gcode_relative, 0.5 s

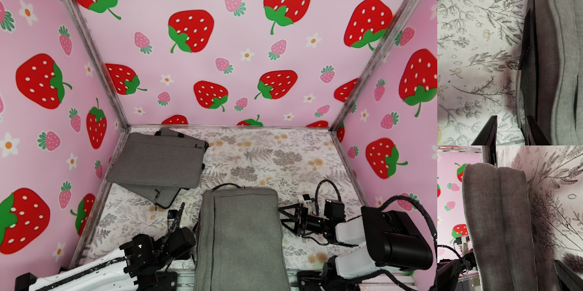R 219 -184 60, 37 89 -27, -11 -25 -96, 93. L 114 188 84, 45 -23 -86, -2 -97 25, 29. Camera -115 84 879, 65 -2 -76, -1 -100 2

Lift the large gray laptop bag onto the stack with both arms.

T1 G91 G1 X7.4 Y20.7 Z-0.7 A0.0 B0.0 C0.2 S93.6
T2 G91 G1 X3.1 Y-7.8 Z-33.2 A-0.1 B0.1 C-0.3 S28.1
